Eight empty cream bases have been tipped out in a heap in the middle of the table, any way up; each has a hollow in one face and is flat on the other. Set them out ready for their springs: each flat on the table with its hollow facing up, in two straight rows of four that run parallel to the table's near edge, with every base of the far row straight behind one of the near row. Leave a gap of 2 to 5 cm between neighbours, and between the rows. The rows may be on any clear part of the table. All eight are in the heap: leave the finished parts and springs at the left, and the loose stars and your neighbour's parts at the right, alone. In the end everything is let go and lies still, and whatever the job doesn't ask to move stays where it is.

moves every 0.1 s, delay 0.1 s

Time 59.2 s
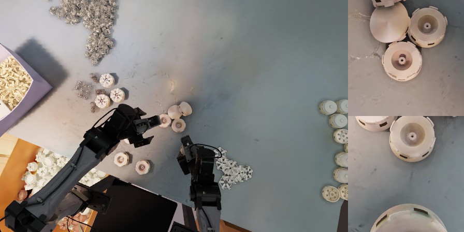C584 R510705237482586547593499537062 L473696265553583517530500405091

R511505476511501501490 L515523501497505499500
R505519491509499501490 L509514496497504499500
R502532497506499502490 L506511495496503499500
R501531499503498502490 L505508497497503499500
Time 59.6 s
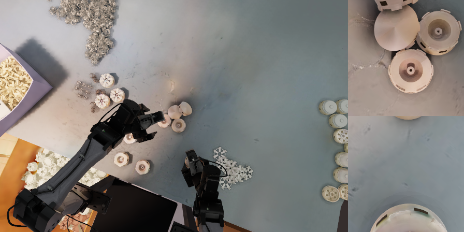C584 R513711228483585550594498534062 L475700268554583517529500404091

R500528497501498502490 L504504499498502499500
R500515496501499502490 L503504498
R500506496502499502490 L501504498
R500502498501500501490 L502504498
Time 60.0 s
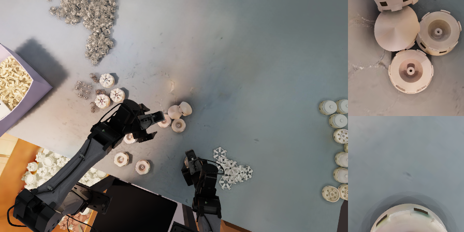C584 R514721226483586547594499534062 L476700268554582517529500404091

R500503499 L502504498498502500500
R500503498 L503504497498502500500
L503504497498502500500
R500498499 L502504498498502500500
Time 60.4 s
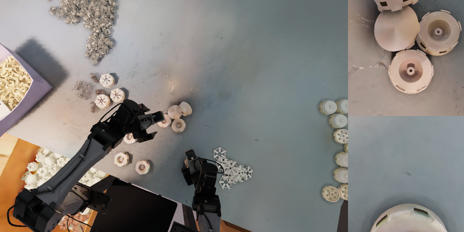C584 R514722226483587547594500534062 L476700268554582517529500404091

R500498499 L502504498
R500498498 L502504498
R500499498 L502504498
R500499497 L502504498
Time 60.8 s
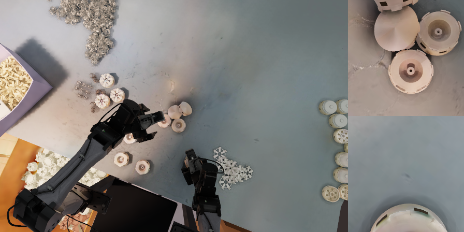C584 R514722226483587547594500534062 L476700268554582517529500404091

R500499497 L502504498
R500499497 L502504498
R500499497 L502504498
R500499497 L502504498
R500499497 L502504498
R500498498 L502504498
R499498498 L501502499
R499498498
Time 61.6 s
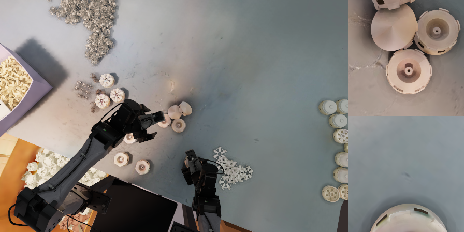C584 R514722226483586548594500534062 L476701267554583515529499404091

R499498499
R499498499
R499498499500500501522
R499498499500500501522
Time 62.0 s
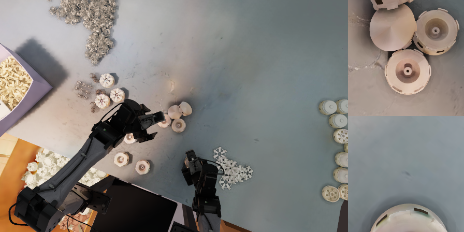C584 R514722226483586548594500534064 L476702267554583515528499404091

R499498499500500501516
hold
hold
hold
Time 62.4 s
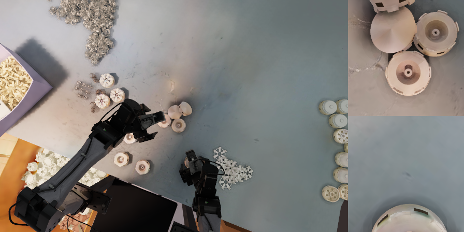C584 R514722226482586548594500534083 L476701268555582515528499404091

R500492490496500500500 L503504505501498500500
R501484482493499500500 L507507511503495500500
R501467478494499500500 L518517517504495500500
R502453479495498501500 L529524522506495500500
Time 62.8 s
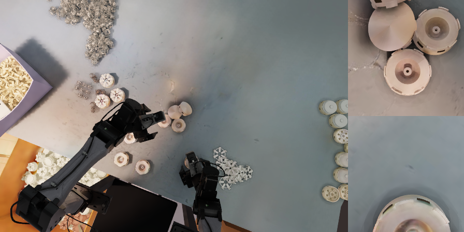C584 R514719223482587547594501534083 L477703268554583514528498404091

R502455490500498500500 L533531520505497500500
R502466497502498500500 L531534517504497501500
R500486498 L523526514503497501500
R500495500498499500500 L518519513504497501500
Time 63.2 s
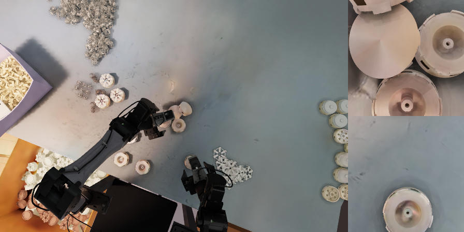C584 R515705222482584551594499534083 L485716270551585512527497404091

R500499501 L511507511504497500500
R500501501498499499500 L508501509504497499500
R500506502 L503500505503498499500
R501510504497500499500 L500503501502499499500
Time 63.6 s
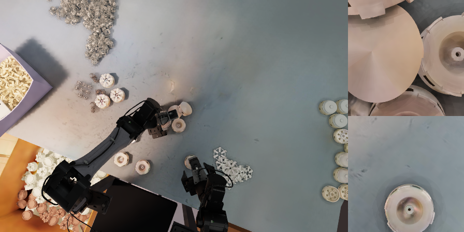C584 R515705221482585550594500534083 L487720271550586511527496404091

R501510504 L500503500
R501509504 L500503500
R501505505 L500503500
R501504505 L500503500
R501503505 L500503500
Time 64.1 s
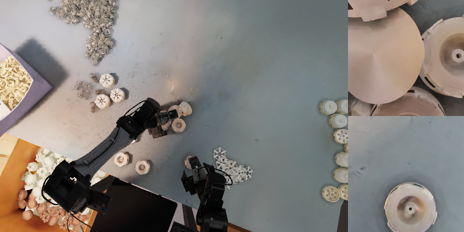C584 R515707221482586548594501534083 L487720271551586511527497404091

R501501505 L500503500
R502501505 L500503500
R502501504 L500503500
R502501504 L500503500
R501501504 L499503499
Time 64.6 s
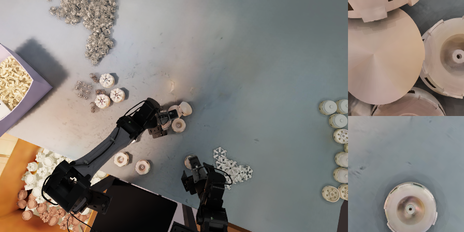C584 R515707221482586547594501534083 L488720271551585512527497404091

R501501504 L499502500
R501501504
R501501504
R501501504
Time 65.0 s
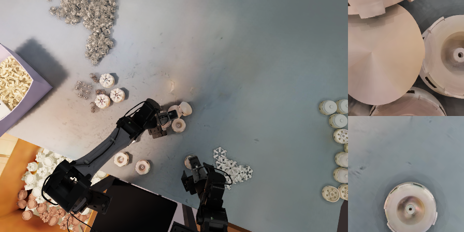C584 R515707221482586547594501534083 L487721271551585512527497404091

R502501504
R503500504
R503499503
R502498503
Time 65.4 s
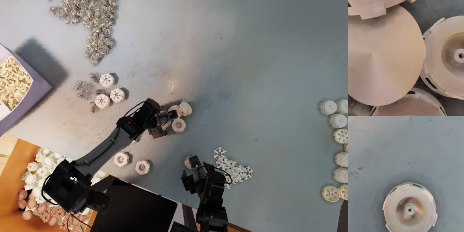C584 R515708222482586547594501534083 L488721271551585512527497404091

R502498503
R502498503 L499499499500499501461
R502498503 L499499499500500501461
R502498503 L499499499500500501480
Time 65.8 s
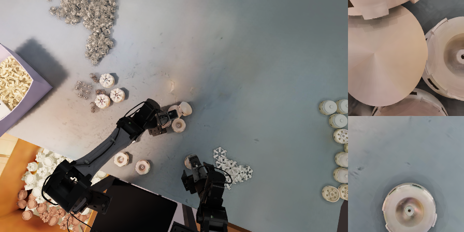C584 R515708222482586547594501534083 L488721271551585513528498404068

R502498502 L499499498500500501489
R501497502 L499499498500500501489
R501497502 L499499498500500501489
R500497502 L496485496499500501490
